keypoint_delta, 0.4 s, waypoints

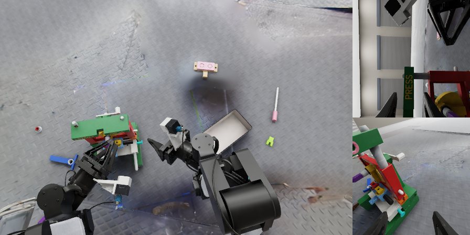R -58 726 223, -79 27 56, 61 19 77, 63. L -177 645 165, 54 2 84, 2 100 -4, 38. Camera 875, 0 93 36, 100 0 0

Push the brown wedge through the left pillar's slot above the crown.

R500500500503501503497499497 L501513453452530514414532539
